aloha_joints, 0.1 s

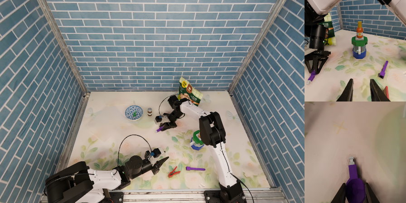R joints 24 142 115 -60 -38 -85, 398 -11 18, -22 58 -78, 94 34 -1, 29. L joints -61 76 12 54 1 0, 172 -6 140, 47 -86 -18, -88 -48 0, 28. Camera -112 71 916, 63 -2 -77, -2 -100 1
[-1.059, 1.319, 0.205, 0.935, 0.010, 0.004, 0.31, 0.421, 2.483, 2.010, -1.054, -0.664, -1.490, 0.32]

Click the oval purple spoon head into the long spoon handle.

[-1.059, 1.319, 0.205, 0.935, 0.010, 0.004, 0.32, 0.418, 2.488, 2.009, -1.072, -0.688, -1.515, 0.24]
